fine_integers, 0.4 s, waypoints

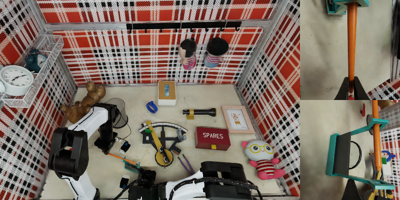R 151 98 55, 79 32 -52, 59 -19 79, 0. L 228 265 95, -32 13 -94, -88 33 35, 7. Camera -124 52 898, 64 0 -77, -1 -100 -1
15142,9850,5478,17506,17182,12824,0,22798,26517,9545,16554,-23957,-4312,703

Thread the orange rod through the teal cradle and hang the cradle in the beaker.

15127,9890,5478,17566,17157,12840,0,22776,26522,9518,16451,-23945,-4302,0
